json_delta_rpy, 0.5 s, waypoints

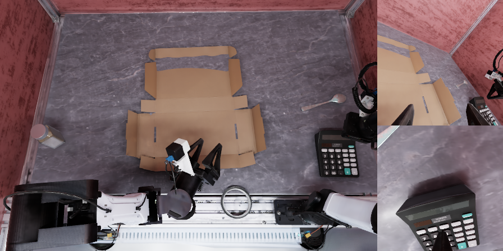R 218 -426 85, 7 -6 -100, -30 -95 4, 0. L 168 -5 158, 87 -49 -6, -37 -73 58, 60. Camera 19 38 786, 31 1 -95, 0 -100 -2

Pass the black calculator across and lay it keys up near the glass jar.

{"right": {"position": {"x": 12.5, "y": 0.7, "z": -10.8}, "rotation": {"roll": 6.1, "pitch": -6.6, "yaw": 15.9}}, "left": {"position": {"x": 0.1, "y": 0.1, "z": 0.2}}}
